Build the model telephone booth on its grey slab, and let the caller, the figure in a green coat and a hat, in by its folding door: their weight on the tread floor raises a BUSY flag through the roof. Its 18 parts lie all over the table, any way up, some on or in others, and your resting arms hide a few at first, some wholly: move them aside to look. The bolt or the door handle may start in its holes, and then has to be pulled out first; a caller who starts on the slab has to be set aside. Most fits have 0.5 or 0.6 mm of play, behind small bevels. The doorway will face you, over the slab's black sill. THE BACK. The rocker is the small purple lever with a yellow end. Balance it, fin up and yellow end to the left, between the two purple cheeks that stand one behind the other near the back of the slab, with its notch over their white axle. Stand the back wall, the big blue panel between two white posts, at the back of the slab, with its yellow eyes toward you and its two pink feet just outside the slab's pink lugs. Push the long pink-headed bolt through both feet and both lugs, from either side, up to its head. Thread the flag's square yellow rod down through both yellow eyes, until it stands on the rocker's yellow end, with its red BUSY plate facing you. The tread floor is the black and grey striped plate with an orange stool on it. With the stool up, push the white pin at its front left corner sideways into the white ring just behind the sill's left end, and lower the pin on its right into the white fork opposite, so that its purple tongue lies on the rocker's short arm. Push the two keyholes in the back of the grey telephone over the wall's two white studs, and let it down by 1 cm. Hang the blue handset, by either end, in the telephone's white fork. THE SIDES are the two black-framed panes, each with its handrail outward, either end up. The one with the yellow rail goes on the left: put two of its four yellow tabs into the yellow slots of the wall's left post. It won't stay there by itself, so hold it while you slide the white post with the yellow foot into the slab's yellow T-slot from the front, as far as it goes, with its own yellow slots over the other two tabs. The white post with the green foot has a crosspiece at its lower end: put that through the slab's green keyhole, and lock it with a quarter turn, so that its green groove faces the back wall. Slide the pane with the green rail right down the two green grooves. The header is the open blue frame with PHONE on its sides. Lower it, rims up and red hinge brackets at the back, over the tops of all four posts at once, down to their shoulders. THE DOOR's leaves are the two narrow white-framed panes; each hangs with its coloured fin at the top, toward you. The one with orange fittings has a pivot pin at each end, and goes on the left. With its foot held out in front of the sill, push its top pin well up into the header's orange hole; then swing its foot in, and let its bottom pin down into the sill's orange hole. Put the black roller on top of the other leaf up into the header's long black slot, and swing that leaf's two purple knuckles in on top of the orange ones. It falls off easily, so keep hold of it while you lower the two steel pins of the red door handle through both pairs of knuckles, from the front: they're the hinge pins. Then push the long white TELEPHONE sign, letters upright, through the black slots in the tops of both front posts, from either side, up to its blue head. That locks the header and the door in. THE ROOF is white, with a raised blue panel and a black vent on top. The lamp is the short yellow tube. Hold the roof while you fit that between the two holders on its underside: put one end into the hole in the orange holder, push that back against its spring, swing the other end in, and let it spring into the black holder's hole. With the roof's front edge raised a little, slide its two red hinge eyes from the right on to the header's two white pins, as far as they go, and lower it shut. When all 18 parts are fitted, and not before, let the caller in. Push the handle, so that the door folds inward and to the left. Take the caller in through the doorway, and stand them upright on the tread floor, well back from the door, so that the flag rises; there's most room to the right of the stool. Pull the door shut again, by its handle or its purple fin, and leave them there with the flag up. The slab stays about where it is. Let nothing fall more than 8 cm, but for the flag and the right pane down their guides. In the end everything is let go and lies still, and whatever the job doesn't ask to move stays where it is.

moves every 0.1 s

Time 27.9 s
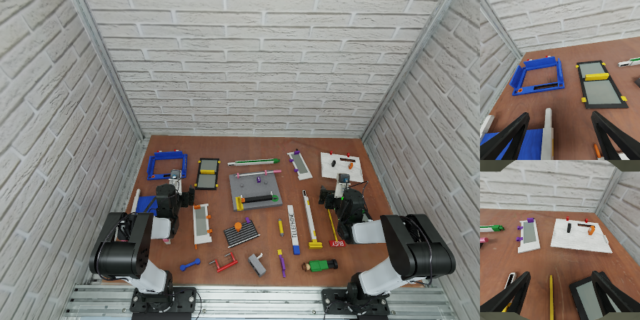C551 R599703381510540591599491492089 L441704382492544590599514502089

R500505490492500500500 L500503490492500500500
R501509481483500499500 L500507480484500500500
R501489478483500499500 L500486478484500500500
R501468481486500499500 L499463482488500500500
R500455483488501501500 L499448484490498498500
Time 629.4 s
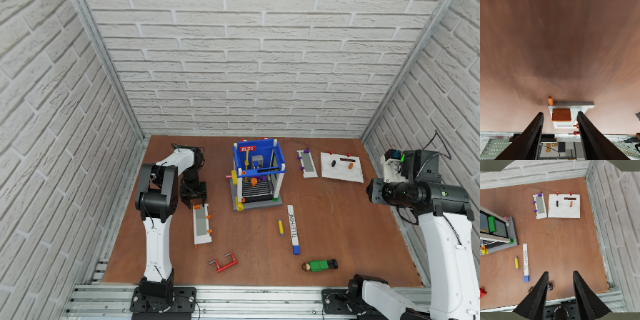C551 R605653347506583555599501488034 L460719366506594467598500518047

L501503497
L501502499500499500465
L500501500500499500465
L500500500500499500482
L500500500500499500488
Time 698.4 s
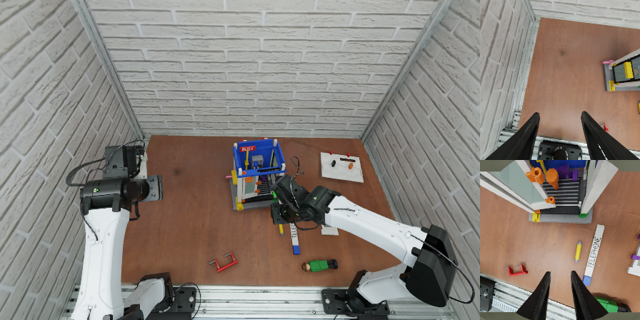C551 R534687343477592532596516523029 L436653347492583556599499514059

R468502486496497493500
R468504484496497492500
R467505482496497492500
R467507480496497492500
R469508479497497491500
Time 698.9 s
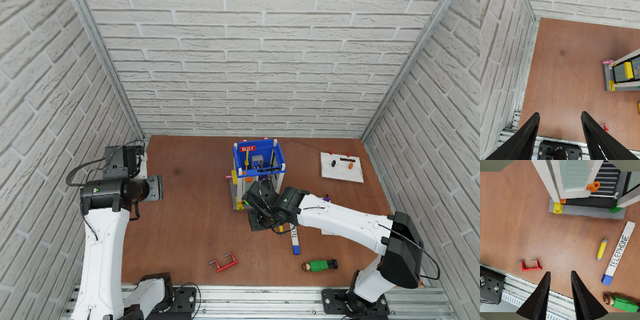C551 R518689337478594525595514529029 L436653347492583556599499514059

R470509478497497491500
R482507484499498492500
R483509483499498492500
R482510481499498492500
R473511477499497491500
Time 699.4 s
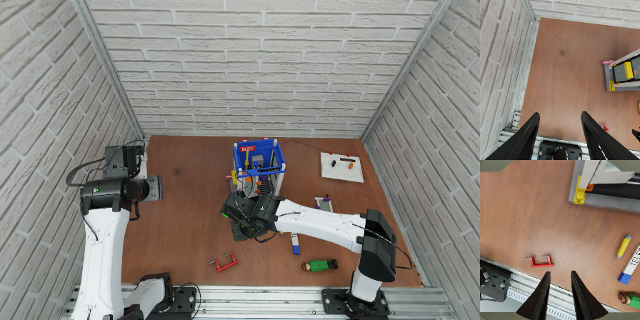C551 R505692329481596521594512533029 L436653347492583556599499514059

R482511482500497492500
R485512481500497492500
R486513479501497491500
R483511480501497492500
R482515476501496492500
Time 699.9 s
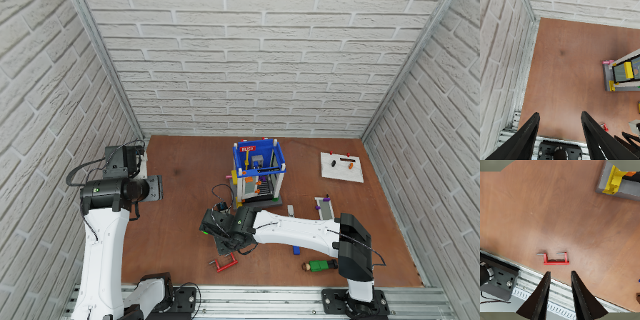C551 R494697321483597518592509538029 L436653347492583556599499514059

R484516476501496492500
R485515477502496492500
R485515477502496493500
R489517483502497494500
R492518490503498495500
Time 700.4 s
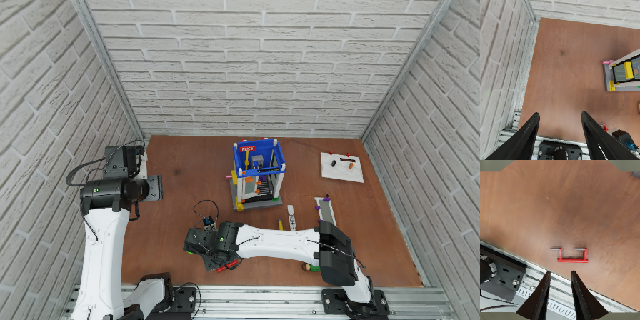C551 R486702312485597516590507544029 L436653347492583556599499514059

R494518495503498496500
R494514497503499497500
R497513499503499496500
R501512500503499495500
R503513500503499495500
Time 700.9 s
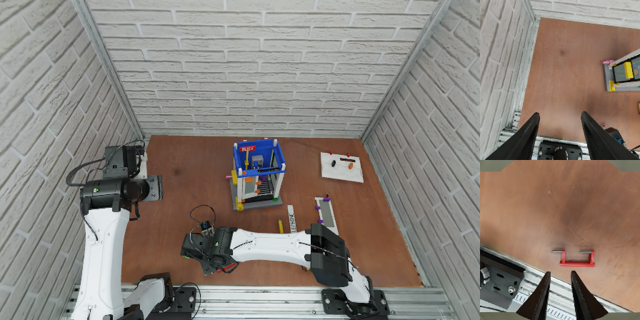C551 R484707311485598516590506544029 L436653347492583556599499514059

R504512500503499495500
R506513501503499494500
R509517500503499493500
R510517500502499493500
R510515500502499493500
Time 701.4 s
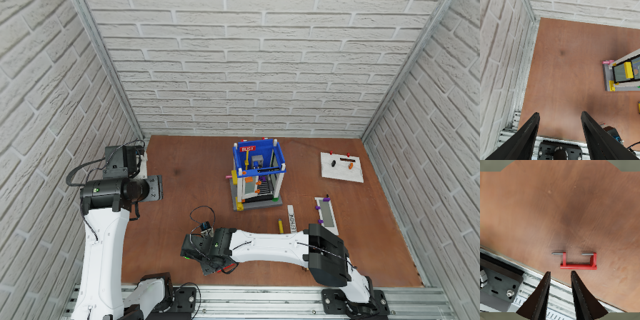C551 R484708311485598516590506544029 L436653347492583556599499514059

R509512500502499493500
R508510500503499494500
R508510500502499493500
R508510500502499493500
R507509500502499494500
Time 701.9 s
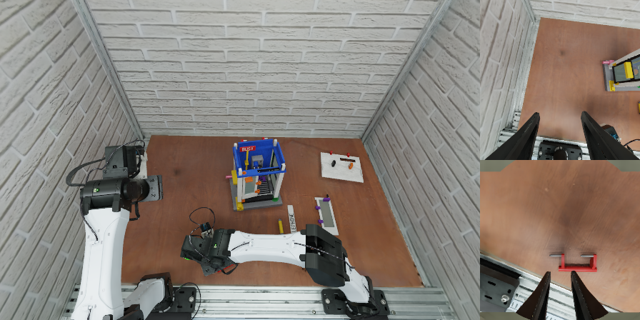C551 R485711311488598517590503544029 L436653347492583556599499514059

R505503499502499496500
R503497499
R501496500
R500496501
R499496501
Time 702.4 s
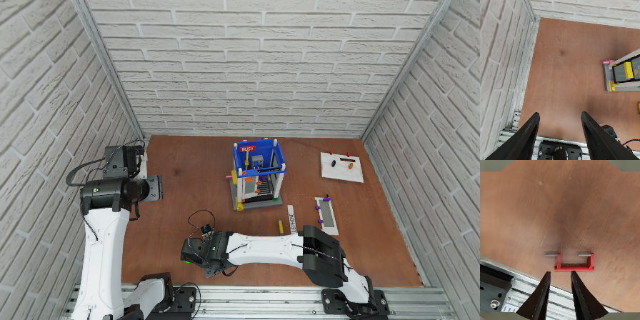C551 R486712311491598519590500545029 L436653347492583556599499514059

R498496501
R498497500
R499497500
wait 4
R499507500
R499513501
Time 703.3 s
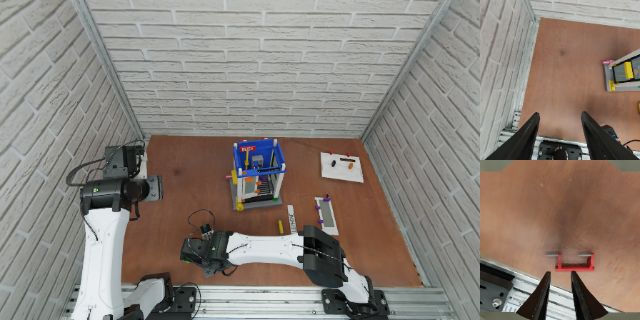C551 R486711311490598519590500545029 L436653347492583556599499514059

R498517501
R500521501
R500522501
R501523501
R501521501
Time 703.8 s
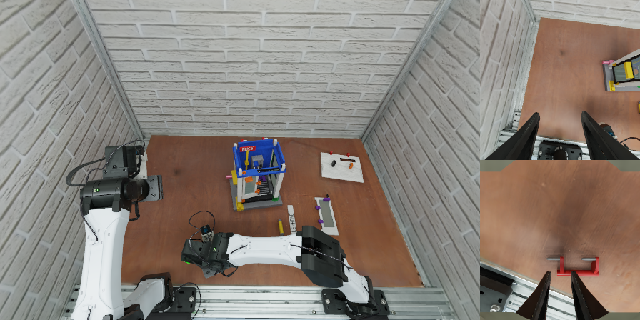C551 R485714311488597519590502545029 L436653347492583556599499514059

R501522501
R502524502
R503526502498499497500
R504524501498500497500
R504521501498500497500
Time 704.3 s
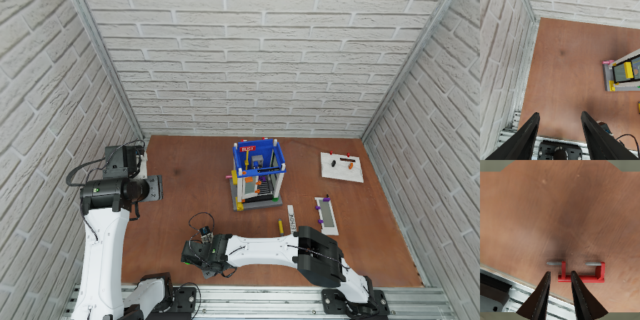C551 R484717311488597519589502545029 L436653347492583556599499514059

R504518500
R504517499
R504517499498500497500
R505517499498500497500
R505515499
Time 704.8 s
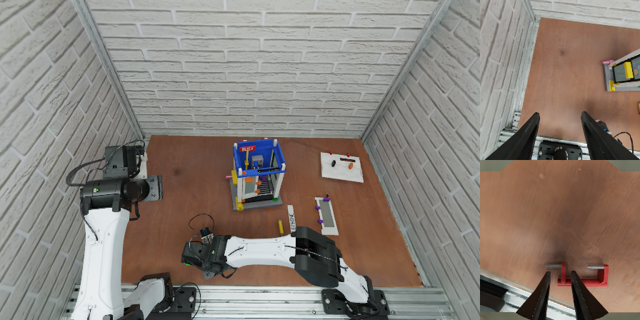C551 R485719311489598519589501545029 L436653347492583556599499514059

R503509500499500499471
R500502501499500500471
R499499501500500501490
R499498501
R499498501
R499498501
R499499501
R499498501
R499498501
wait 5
R503492500500500499496
R507486500499500497496
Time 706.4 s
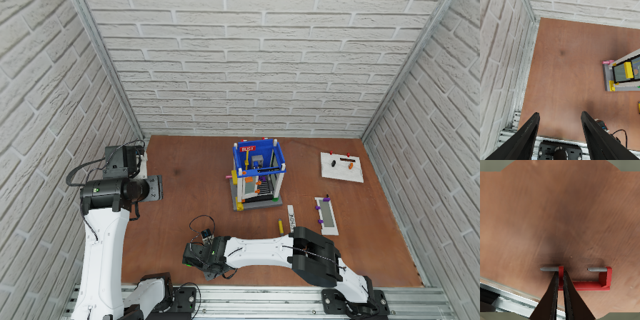C551 R485721310491598518589500546005 L436653347492583556599499514059

R506480500
R505473501
R502468501501500500496 L498495513504504506500
R501466502501501502496 L496490527509507512500
R504465505502501502496 L499488541511511517473
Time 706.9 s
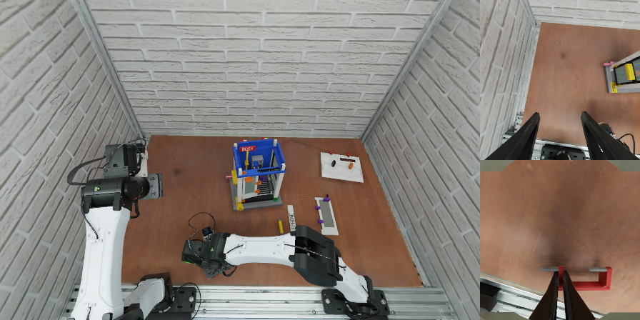C551 R487718311495598517589497545005 L435652350490580559599504511053

R504463509503502503496 L502488549512514520473
R502464509503502504496 L502492539510511516485
R506463513504503503496 L504492539510511516500
R511461518505504502496 L508493540510512517500
R511463517506504501496 L510497536508511515500
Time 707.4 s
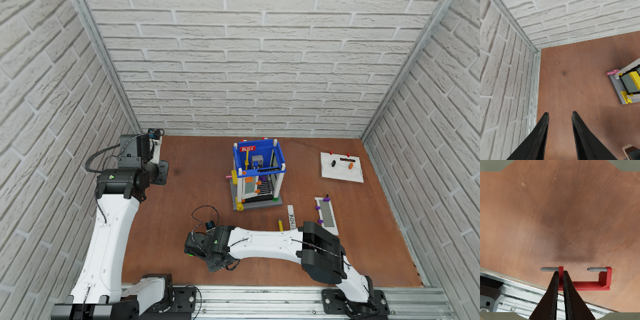C551 R490712315495598517591497542005 L438648365487571570598522496032

R516459522507505501496 L511500534507510515500
R520455525508506501496 L512499531507509514500
R525452529508507501496 L515497533508509515500
R529450530508508501496 L517498533509509515500
R531452529508508501496 L518499533509509515500
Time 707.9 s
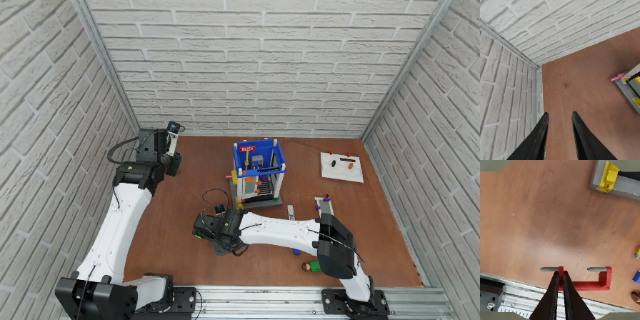C551 R497701325496597523594496533005 L445648376487563577592537485032

R533455526508508500496 L519498532509509515500
R526466517507505499496 L513498524507506511500
R529468516506506498496 L515498523508505511500
R532468516506506498496 L519499522508506512500
R538464520507508498496 L526500526509507514500
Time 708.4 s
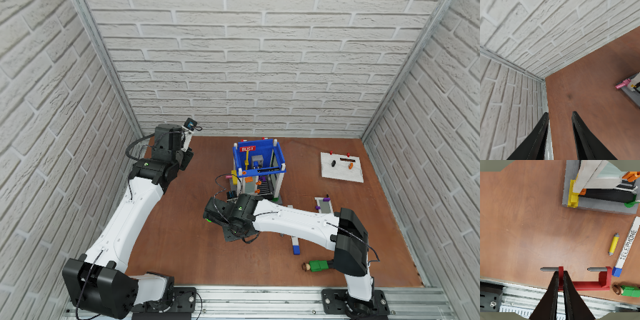C551 R505692333498596527597494525005 L452647385487554583584551480032

R542459522508509498496 L530500525509508514500
R542458520508509499496 L531498522509508514500
R541461517508508498496 L530495519509508513500
R547461518508510498496 L533483511512508511500
R552459520509511498496 L537473505513509509500
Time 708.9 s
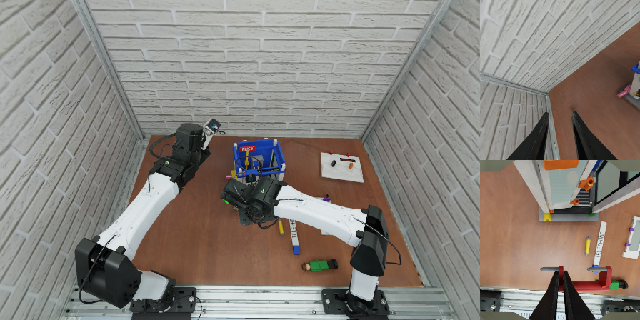C551 R518681341502594533599494513005 L466645391492544589572565474032

R553462521510512498496 L540470497512509506500
R550466521511512498496 L539471492510508503500
R540474516510510498496 L532472492508505500500
R535483516509510499496 L532481489504504497500
R531489518509511499496 L533492487500503494500
